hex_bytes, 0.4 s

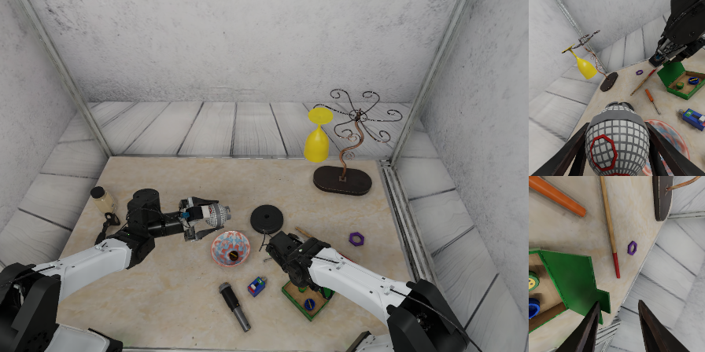R 172 773 364, 52 72 47, 53 -70 49, 50. L -135 683 461, 91 22 36, 23 47 -85, 64. Camera 895, 0 75 66, 100 1 0

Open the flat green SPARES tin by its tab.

7F97FF7FE80980C7FB7BA800800800800800800712
